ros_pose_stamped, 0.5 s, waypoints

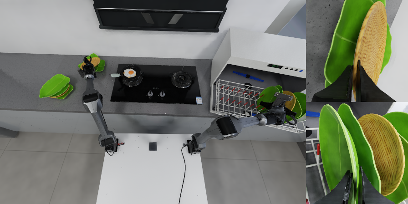R 183 -730 201, 56 -67 -48, -62 -73 30, 7. L 564 514 80, 67 34 -66, 57 34 75, 5. Camera -177 6 865, 48 0 -88, 1 -100 1
right_pose: {position: {x: 0.1834, y: -0.7304, z: 0.2010}, orientation: {x: 0.831, y: -0.226, z: 0.415, w: 0.292}}
right_gripper: {position: 0.0068}
left_pose: {position: {x: 0.5636, y: 0.5142, z: 0.0796}, orientation: {x: 0.459, y: 0.787, z: 0.348, w: 0.221}}
left_gripper: {position: 0.0049}

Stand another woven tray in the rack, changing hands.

right_pose: {position: {x: 0.1863, y: -0.7277, z: 0.1983}, orientation: {x: 0.836, y: -0.222, z: 0.414, w: 0.283}}
right_gripper: {position: 0.0000}
left_pose: {position: {x: 0.5457, y: 0.5082, z: 0.1230}, orientation: {x: 0.453, y: 0.775, z: 0.372, w: 0.235}}
left_gripper: {position: 0.0000}
